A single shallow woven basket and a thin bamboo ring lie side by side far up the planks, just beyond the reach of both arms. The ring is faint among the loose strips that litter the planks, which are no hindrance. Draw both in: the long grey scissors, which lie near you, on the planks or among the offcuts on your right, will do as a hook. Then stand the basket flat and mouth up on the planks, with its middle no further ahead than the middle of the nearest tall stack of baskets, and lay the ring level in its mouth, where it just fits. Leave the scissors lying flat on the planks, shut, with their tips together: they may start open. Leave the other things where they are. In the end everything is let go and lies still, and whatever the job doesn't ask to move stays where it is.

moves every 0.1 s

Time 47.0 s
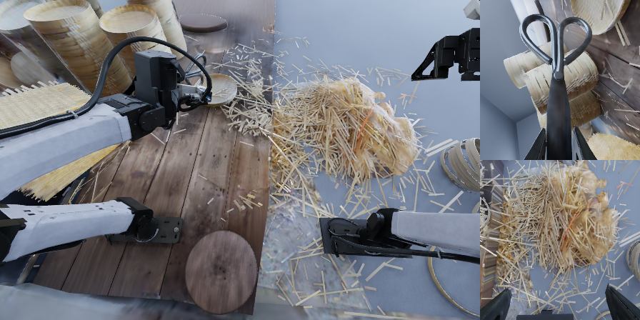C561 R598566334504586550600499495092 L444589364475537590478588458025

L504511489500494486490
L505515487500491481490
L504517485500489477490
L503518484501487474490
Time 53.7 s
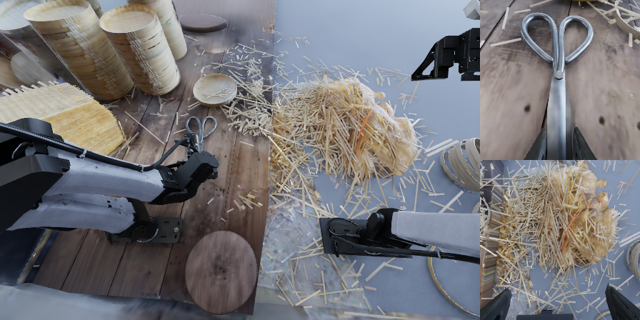C561 R598566334504586550600499495092 L460642330496560580600499506025

L498504498
L498504498
L498504498
L498504498
L498504498
L498504498
L498504497498501502514
L499503497498501501506
L499503498
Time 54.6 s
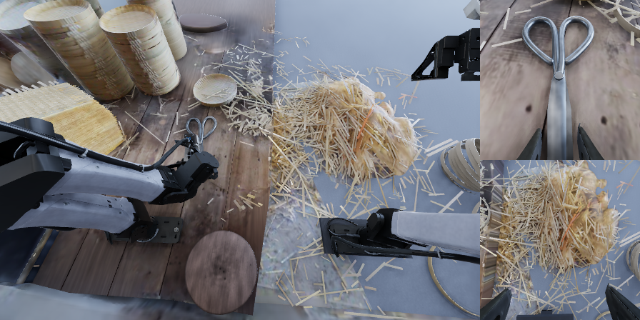C561 R598566334504586550600499495092 L459642330495560580600500505032

L500503498
L500503498
L500502498
L500502498
L501498498499501499514
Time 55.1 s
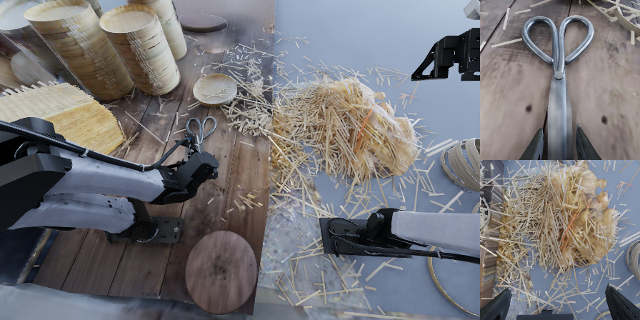C561 R598566334504586550600499495092 L459642330495560579600501505034

L501493498499501499514
L503479499499501499512
L506464501500500497506
L513447506502500494500
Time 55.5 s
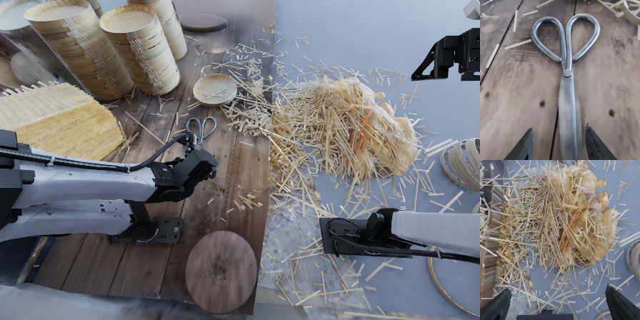C561 R598566334504586550600499495092 L457637328492563577600508505049

L516439508503500492500
L523444513502504492500
L529451517501507493500
L536469519498512496500
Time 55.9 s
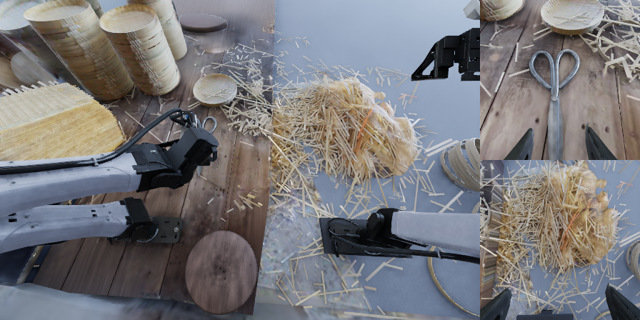C561 R598566334504586550600499495092 L462622332496561579600504503049

L540482521496515498500
L540492520494517499500
L543494520494518499495
L546493521495519498495
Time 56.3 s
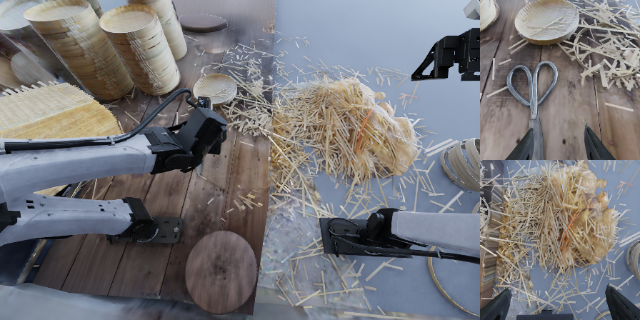C561 R598566334504586550600499495092 L473619340505564576599506488046

L548493522495520498500
L536494515496516498500
L537493516496516498500
L540492519496517497500
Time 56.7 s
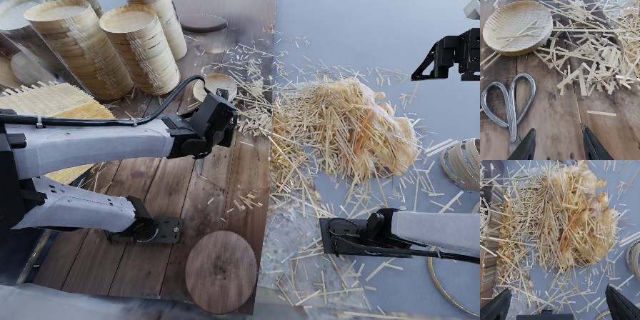C561 R598566334504586550600499495092 L483619347514568572596507474045

L546491523495518497500
L536492516496515496500
L537492515496515496495
L539492517496516497495
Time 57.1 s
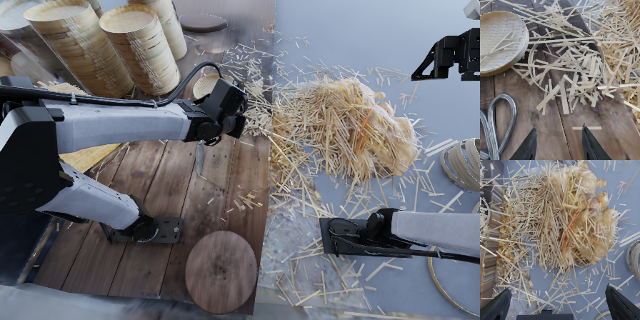C561 R598566334504586550600499495092 L493619353523571567592507461041

L546491522495518497500
L534493514496515497500
L534494514496516497500
L538493516495517498500
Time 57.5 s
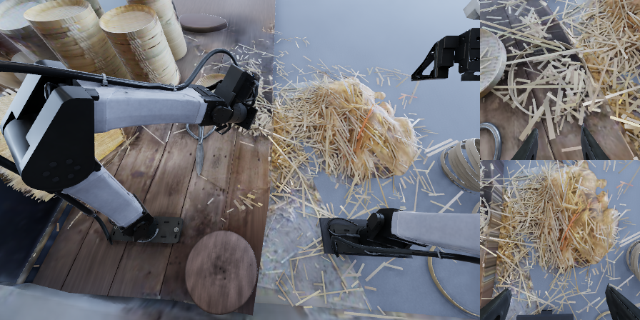C561 R598566334504586550600499495092 L503619360531573561586506449040

L544492521495518498500
L534493514496515496500
L533497513496515496500
L535502514495516497500
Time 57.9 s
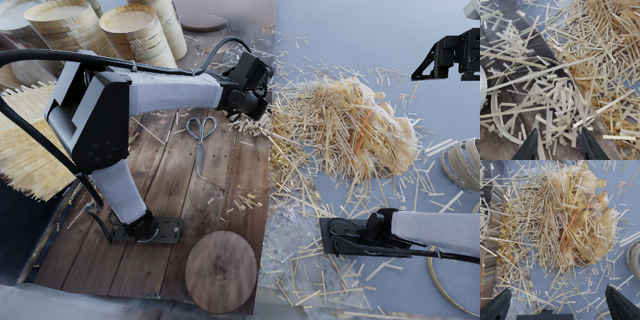C561 R598566334504586550600499495092 L512619367537576554578506438040

L533503514495514497500
L525511508496511497500
L518513504497508496500
L515514504497507495500
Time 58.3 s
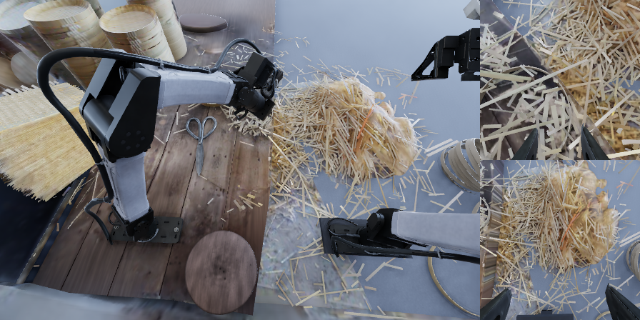C561 R598566334504586550600499495092 L518625370540578548572505431040

L513510504497506495500
L510508503498504495500
L509505502498503495500
L508505501498503495500
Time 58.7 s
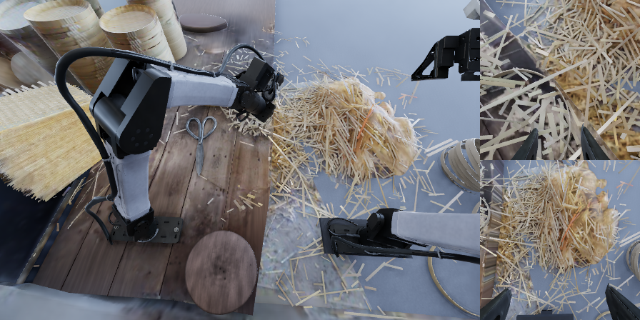C561 R598566334504586550600499495092 L519628371542577548571505430040

L506508499497502496500
L504511498497502497500
L503512497496502497500
L502514496496502497500
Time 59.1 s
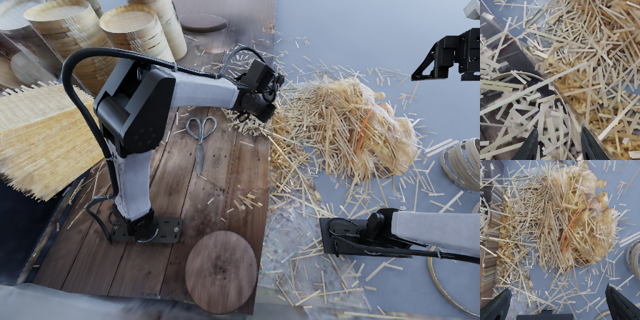C561 R598566334504586550600499495092 L520630372543576549571505429040

L502512496496502498500
L501509496496502498500
L502506496496502498500
L502505496496502497500
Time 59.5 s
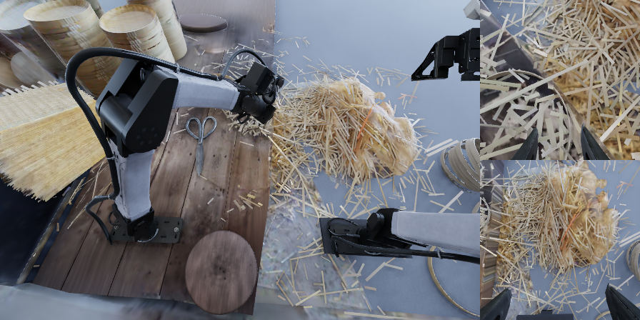C561 R598566334504586550600499495092 L520631372543576548571505429040

L502505496496502497500
L502505496496502497500
L502505496496502497500
L502505496496502497500
L501504497496502498500
L501503497497501499500
